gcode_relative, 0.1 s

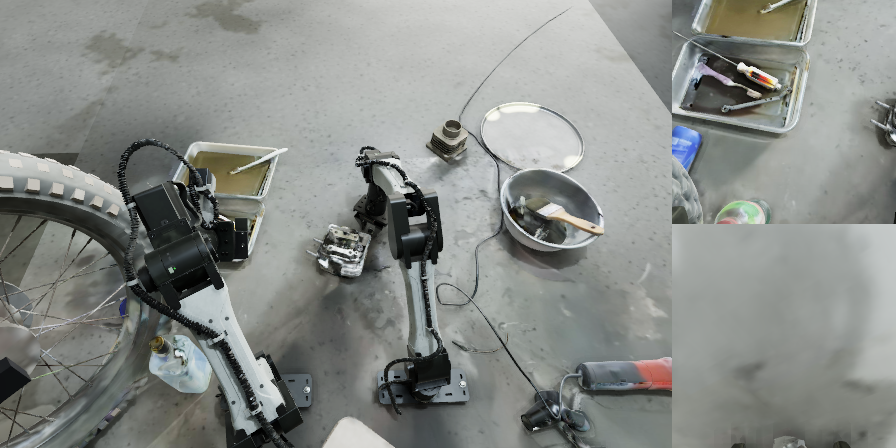R 426 -92 14, -12 8 -99, -56 -83 0, 39. L 203 232 371, 70 5 -71, 1 -100 -7, 94. Camera -190 20 968, 56 -1 -83, -3 -100 -1

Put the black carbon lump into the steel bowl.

T1 G91 G1 X-0.1 Y0.1 Z-2.9 A0.1 B0.3 C0.0 S39.1
